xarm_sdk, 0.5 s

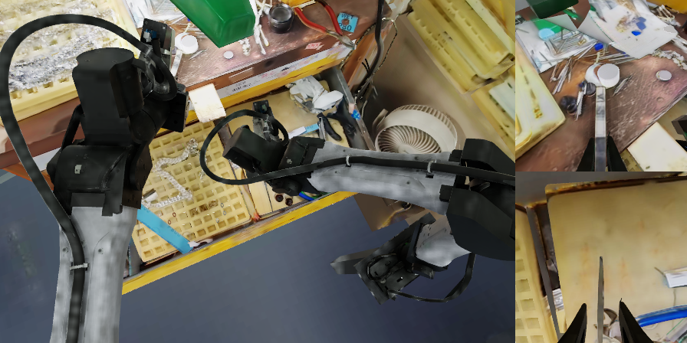R 373 -153 69, 54 -16 -83, -34 -94 -4, 29. L 487 -42 286, 62 -54 -56, -71 -70 -11, 10. Camera 158 6 756, 25 -17 -95, -54 -84 1
right.set_servo_cartesian([372.5, -153.0, 69.0, -177.5, -34.3, -21.3])
right.set_gripper_position(270)
left.set_servo_cartesian([486.9, -42.2, 285.5, -168.8, -55.0, -54.6])
left.set_gripper_position(88)

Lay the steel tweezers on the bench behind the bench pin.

right.set_servo_cartesian([374.7, -152.7, 66.4, -177.5, -34.3, -21.4])
left.set_servo_cartesian([486.9, -42.2, 287.5, -168.6, -55.2, -54.7])
left.set_gripper_position(230)
